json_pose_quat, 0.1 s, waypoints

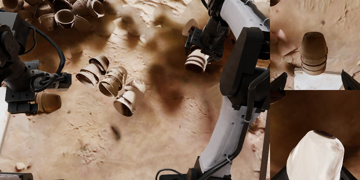R 416 -300 39, -1 0 -100, -40 -92 0, 75. L 248 213 105, -1 1 -100, -100 -9 1, 91. Camera 7 -12 681, 40 -8 -91, -5 -100 7
{"right": {"position": [0.416, -0.300, 0.039], "rotation": [0.001, -0.979, 0.202, 0.007], "gripper": 0.075}, "left": {"position": [0.248, 0.213, 0.105], "rotation": [0.002, 0.738, -0.675, -0.006], "gripper": 0.091}}

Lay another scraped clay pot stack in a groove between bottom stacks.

{"right": {"position": [0.414, -0.300, 0.039], "rotation": [0.004, -0.979, 0.203, 0.010], "gripper": 0.068}, "left": {"rotation": [0.001, 0.738, -0.674, -0.006], "gripper": 0.092}}
